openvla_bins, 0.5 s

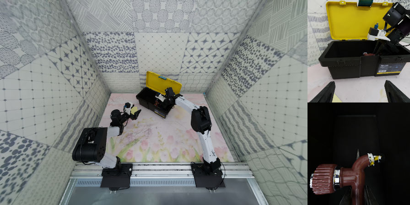R 63 15 918, -53 22 82, 55 -65 53, 19. L -146 48 770, 62 -54 57, 78 48 -40, 79. Camera 802, 1 -63 -78

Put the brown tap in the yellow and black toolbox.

124 135 140 127 129 126 0 128 128 128 128 128 128 234
